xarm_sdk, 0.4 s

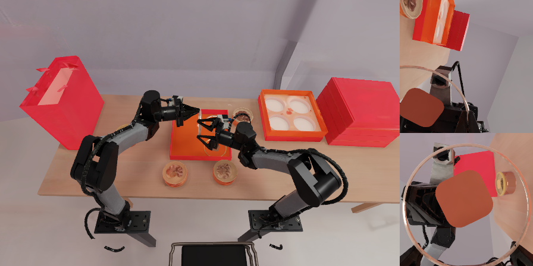R 304 2 220, 40 92 -4, -10 0 -100, 93. L 366 14 265, 20 -98 -7, 28 -1 96, 3. Camera -177 27 909, 56 -3 -83, -1 -100 3
right.set_servo_cartesian([304.2, 2.4, 220.1, -92.1, 5.1, -23.6])
right.set_gripper_position(849)
left.set_servo_cartesian([366.3, 14.3, 265.2, 94.0, 15.7, 12.6])
left.set_gripper_position(29)

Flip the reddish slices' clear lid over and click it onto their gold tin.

right.set_servo_cartesian([303.7, 2.2, 217.7, -92.2, 5.4, -23.7])
right.set_gripper_position(807)
left.set_servo_cartesian([366.4, 14.5, 265.4, 93.9, 15.6, 12.6])
left.set_gripper_position(0)
